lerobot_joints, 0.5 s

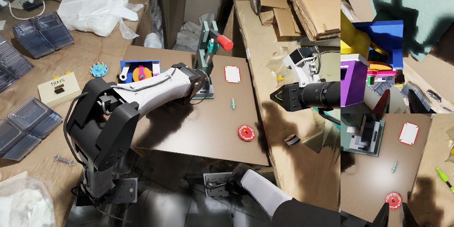R joints -37 69 74 -72 -22 -43, 242 -332 227, 51 9 -85, 18 -98 0, 19. L joints -46 118 91 -71 -54 24, 354 67 115, 53 63 -57, -74 1 -67, 26. Camera 32 10 599, 41 -4 -91, -6 -100 1
{"right_j1.pos": -37.4, "right_j2.pos": 68.6, "right_j3.pos": 73.8, "right_j4.pos": -72.1, "right_j5.pos": -21.7, "right_j6.pos": -43.5, "right_grip.pos": 21, "left_j1.pos": -46.0, "left_j2.pos": 117.8, "left_j3.pos": 90.5, "left_j4.pos": -70.8, "left_j5.pos": -54.2, "left_j6.pos": 24.2, "left_grip.pos": 29}

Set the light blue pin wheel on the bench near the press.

{"right_j1.pos": -37.4, "right_j2.pos": 68.6, "right_j3.pos": 73.8, "right_j4.pos": -72.1, "right_j5.pos": -21.7, "right_j6.pos": -43.5, "right_grip.pos": 21, "left_j1.pos": -51.4, "left_j2.pos": 108.0, "left_j3.pos": 98.4, "left_j4.pos": -88.5, "left_j5.pos": -50.5, "left_j6.pos": 14.0, "left_grip.pos": 28}
